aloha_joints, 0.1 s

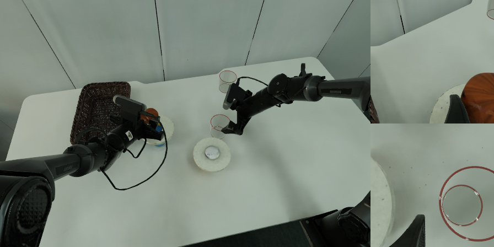R joints 11 108 -61 42 28 -79, 387 -147 111, 30 41 -86, 84 -54 3, 98. L joints -16 101 -41 32 -31 -18, 405 120 178, 71 -51 -48, -59 -81 -2, 54. Camera 1 96 711, 55 -13 -83, -22 -98 0
[-0.280, 1.770, -0.713, 0.567, -0.545, -0.308, 0.54, 0.184, 1.888, -1.059, 0.724, 0.497, -1.387, 0.99]

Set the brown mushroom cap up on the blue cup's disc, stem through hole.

[-0.289, 1.799, -0.687, 0.539, -0.607, -0.279, 0.43, 0.171, 1.888, -1.075, 0.705, 0.543, -1.391, 0.99]
